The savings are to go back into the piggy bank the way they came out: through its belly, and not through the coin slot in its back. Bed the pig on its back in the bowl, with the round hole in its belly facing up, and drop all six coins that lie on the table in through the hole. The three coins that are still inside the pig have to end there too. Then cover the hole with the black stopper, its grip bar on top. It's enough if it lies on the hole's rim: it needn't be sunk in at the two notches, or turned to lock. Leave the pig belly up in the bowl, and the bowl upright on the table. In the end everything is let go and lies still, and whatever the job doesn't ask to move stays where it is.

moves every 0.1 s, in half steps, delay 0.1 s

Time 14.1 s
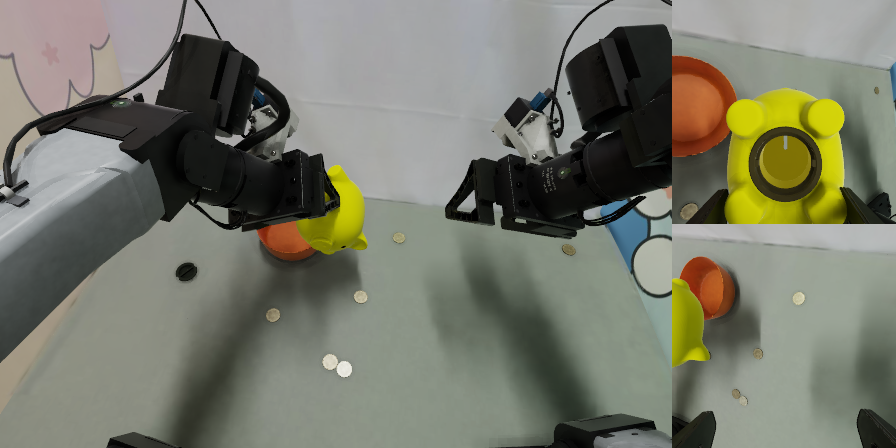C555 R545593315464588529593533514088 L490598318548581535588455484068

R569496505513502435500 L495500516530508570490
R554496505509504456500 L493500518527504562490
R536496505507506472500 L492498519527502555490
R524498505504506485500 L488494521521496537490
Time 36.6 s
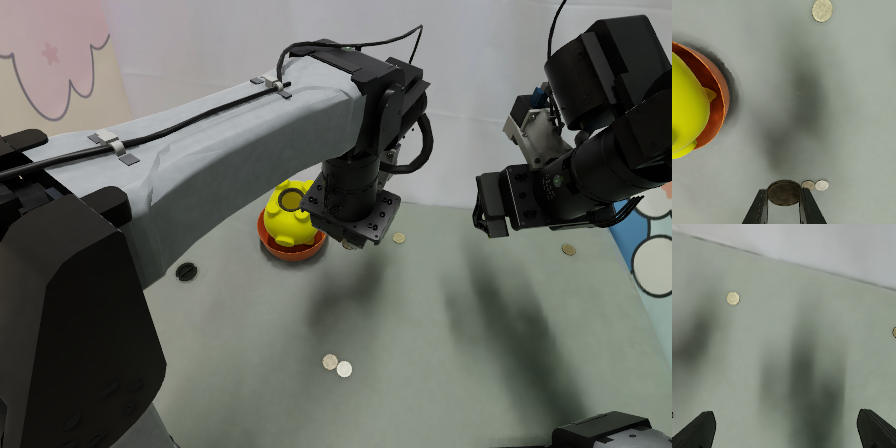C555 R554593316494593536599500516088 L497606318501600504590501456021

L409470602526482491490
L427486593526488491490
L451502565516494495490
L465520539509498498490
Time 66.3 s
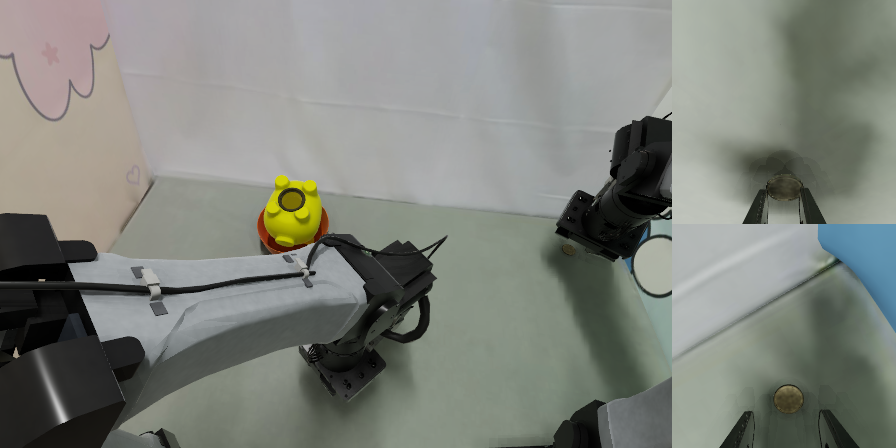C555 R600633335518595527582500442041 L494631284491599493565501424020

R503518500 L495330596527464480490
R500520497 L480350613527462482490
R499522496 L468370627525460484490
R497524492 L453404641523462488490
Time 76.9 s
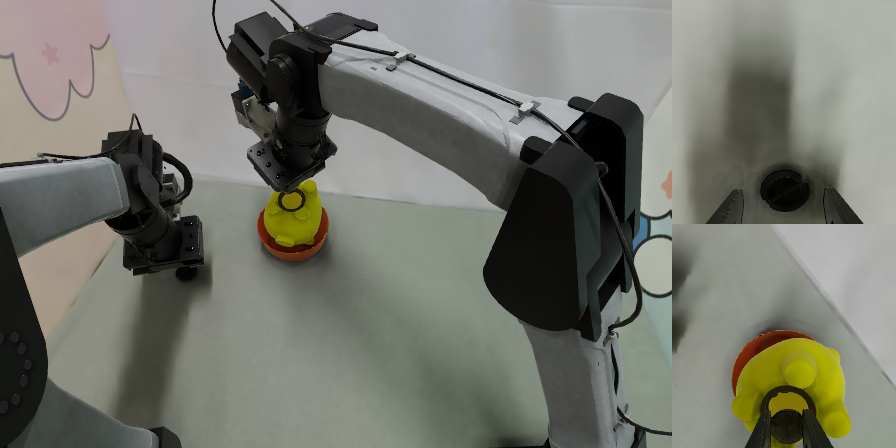C555 R482606340476594523571501571021 L436635318496599514598501520051

R506512495 L502522493493502498500
R506512495 L502522493493502498500
R506510495 L502522493493502498500
R506510495 L505522494492504499500
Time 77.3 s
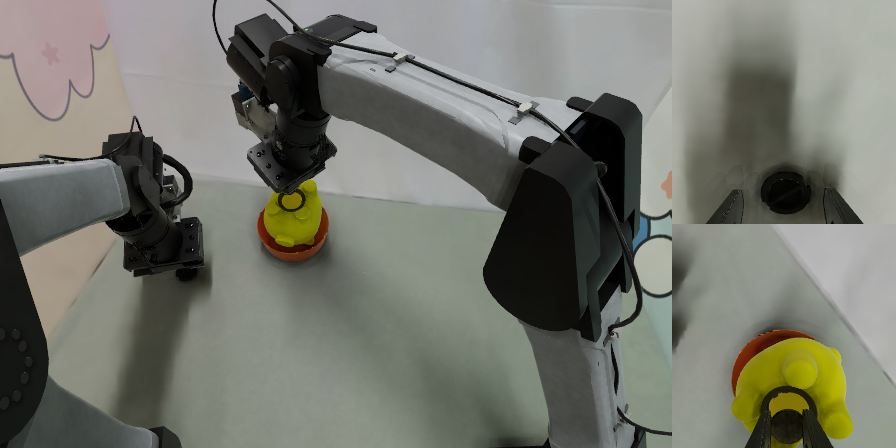C555 R482607340477595523571501571021 L436636318496599514598501520051

R506508495 L504518495493502498500
R503504498 L503510498
hold
hold
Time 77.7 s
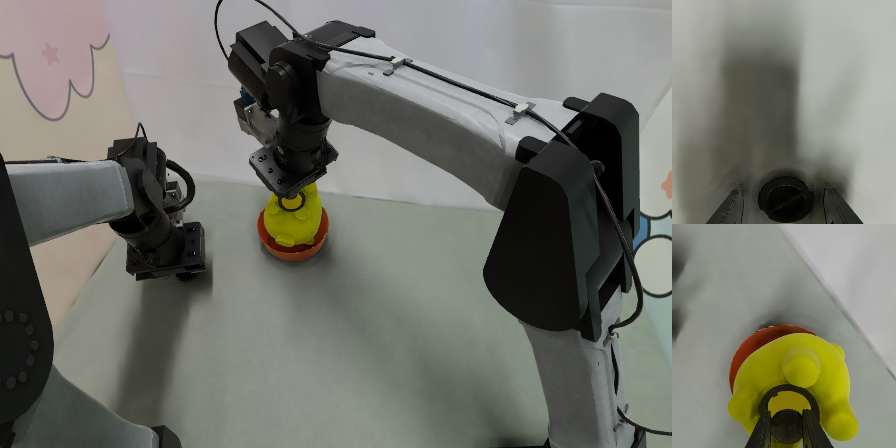C555 R483608339478595521571501571021 L436638317497599511598501520051

hold
hold
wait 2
R500500500500498500520 L501498502500502500472
R500500500500498500520 L501498502500502500472
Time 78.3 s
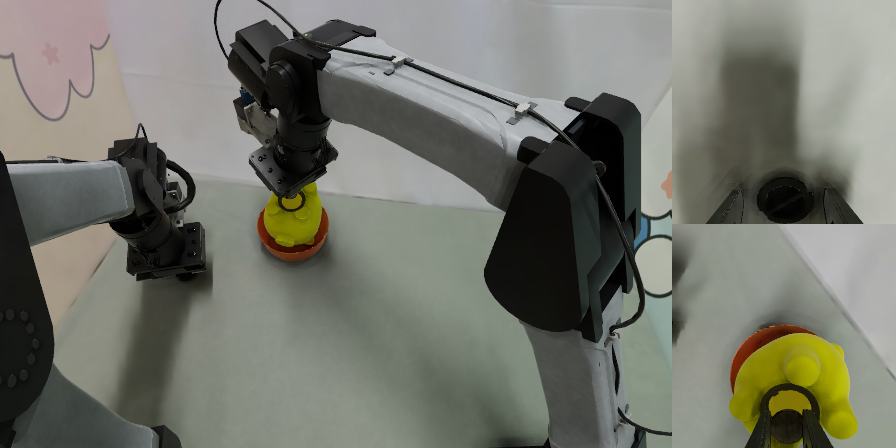C555 R483608339478595522571501571024 L437638317497599510598501520044

R500500500500500500513 L501498502500500500487
L501498502500500500491
L501498502500500500491
L501498502500500500491
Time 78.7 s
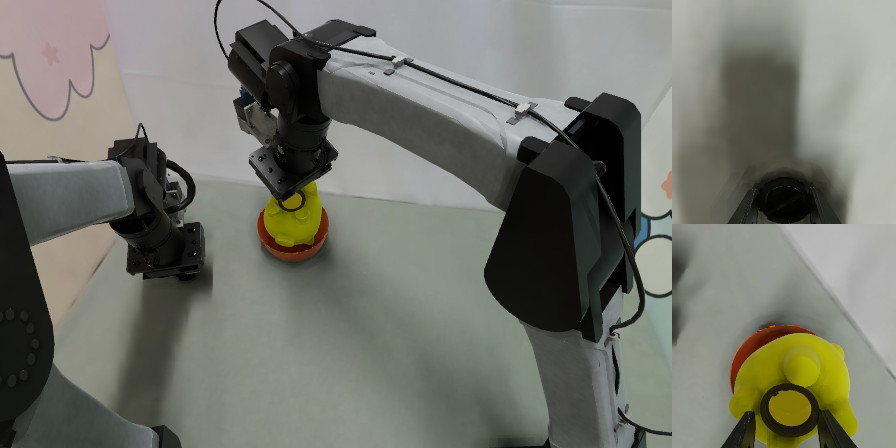C555 R483608339478595522571501571039 L437638317497599510598501519033

R514474495 L498472501503502500490
R524448489500502500500 L498444501503504500490
R566432481503516500500 L500400510508512501490
R597422482506530505500 L499358526520518503490
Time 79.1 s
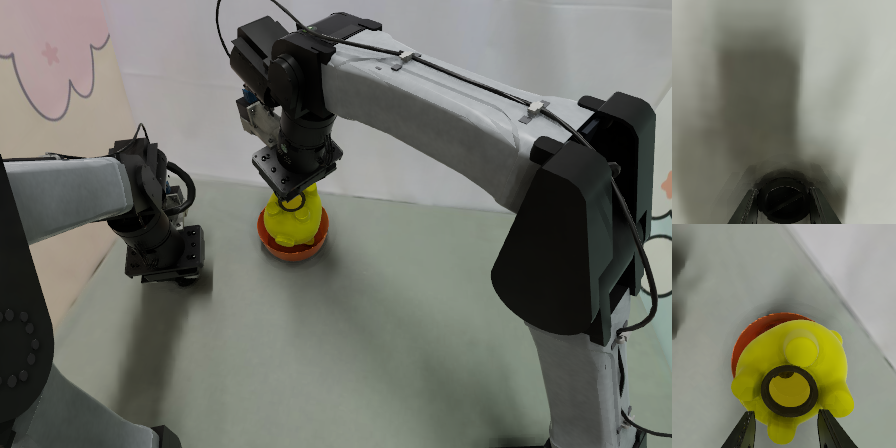C555 R486605337479596520571501570039 L437636314499600504598500518033

R636442478506542505500 L506330541529522506490
R659468485505550504500 L516326541531524504490
R666494485502552499500 L549352545525526504490
R662506483499552496500 L583378553524528502490
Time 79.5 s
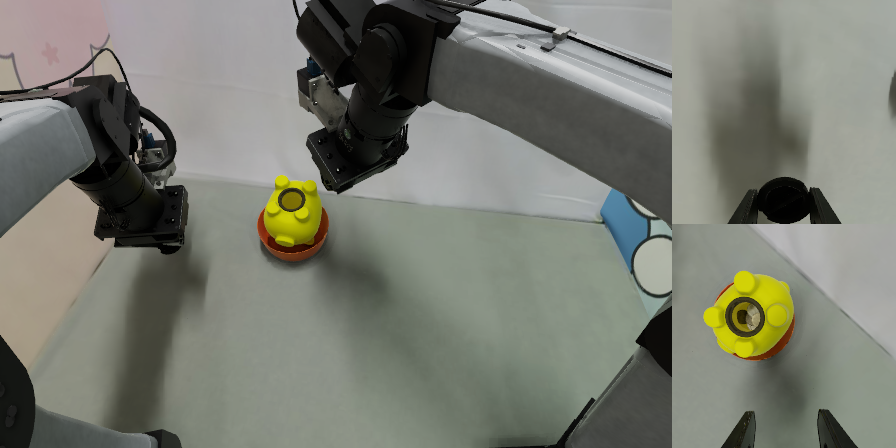C555 R506593331479593529583501556039 L438613317499599512600500509033

R645506483500548497500 L616418560521526502490
R632504486502544499500 L627448559518522501490
R607504489499534498500 L627480555514516502490
R590508493499528498500 L617500555511512502490
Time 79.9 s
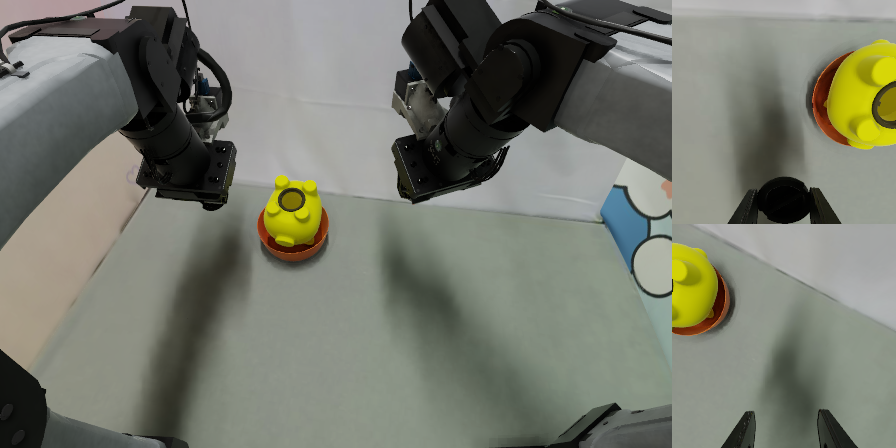C555 R528592326486593535594501535039 L457602327503598521599500489033

R555514496496518498500 L596512550512506503490
R530518500495510496500 L582516546512502503490
R512516503495506496500 L559520531511498504490
R511516504495504496500 L542520526510496503490
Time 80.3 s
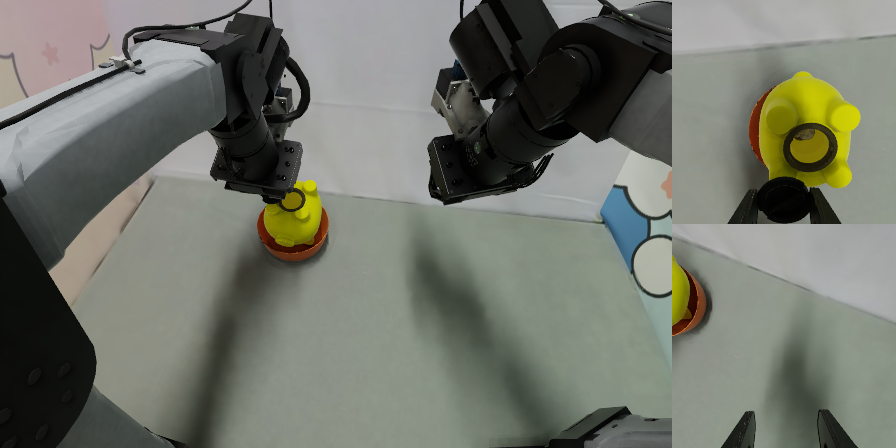C555 R536591325488592537596501527039 L474606334505597524598500479033

R511516504495504496500 L518510517507494502490
R511516504495504496500 L503506508505494504490
R510516503495504496500 L498504504504494505490
R507514502495502496500 L497502502502496503490
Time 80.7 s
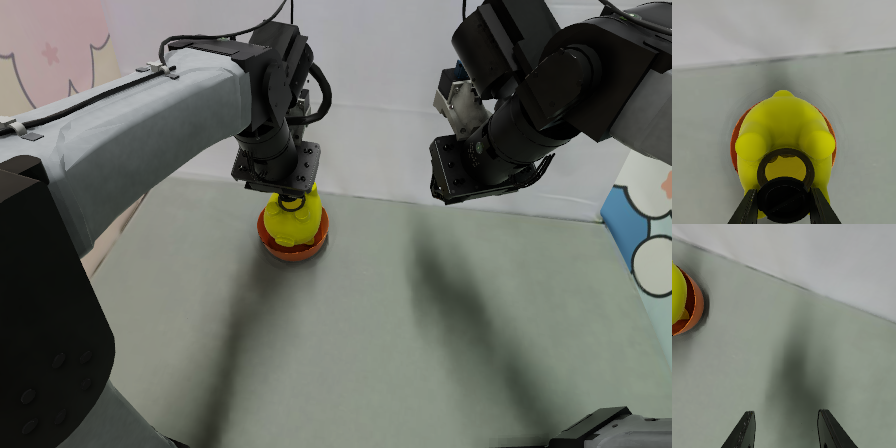C555 R536591326489592537596501526039 L478608336505596527598500479033

R504512502495502496500 L497504500
R501510502 L496502501
R500504500 L497504500
L497504500
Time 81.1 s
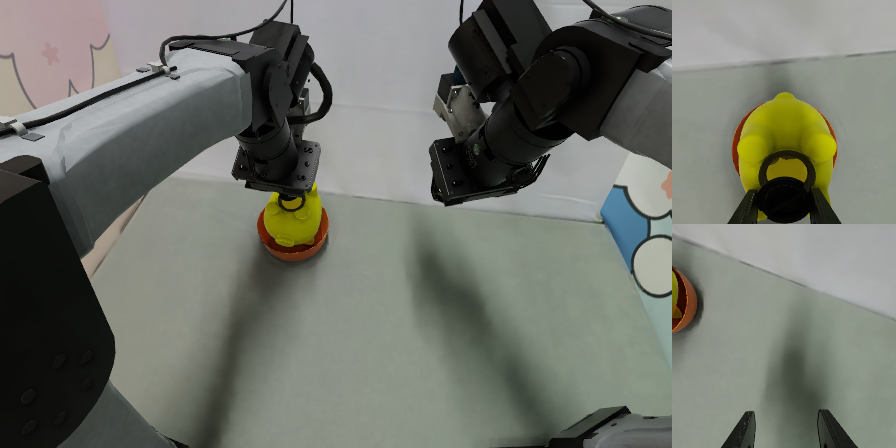C555 R537593326490593535597500526039 L478608337505596527598501480033

hold
hold
hold
hold
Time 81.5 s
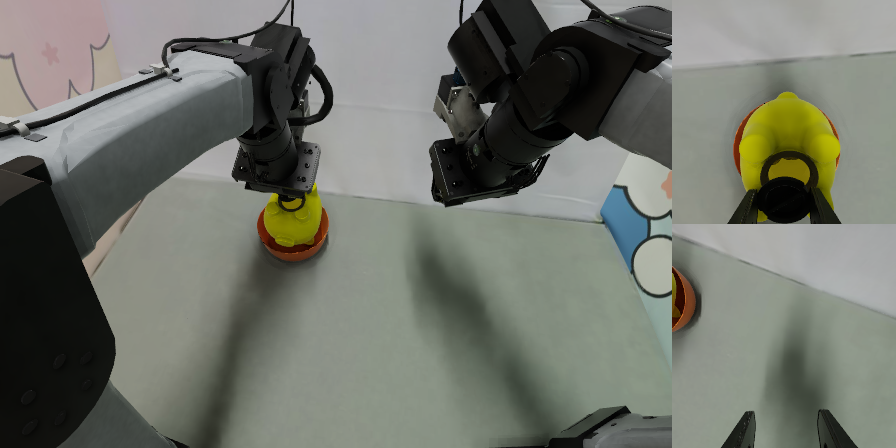C555 R537593326491594534597500525039 L478609337503596527598502481033

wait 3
R498496501
L503504500
L506510501501500502490
L506510498
L504512499
L501514502
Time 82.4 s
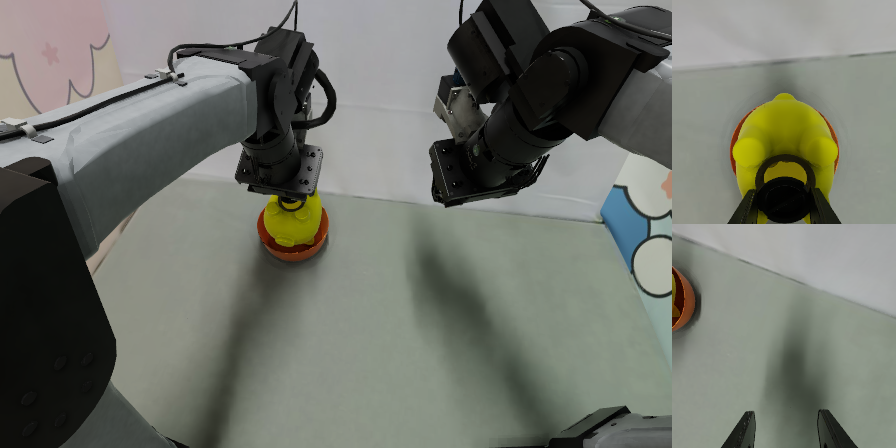C555 R537593326491594534597500525039 L479610337503596528598502481033

L500512503
L498514501
L498514501
L500512500
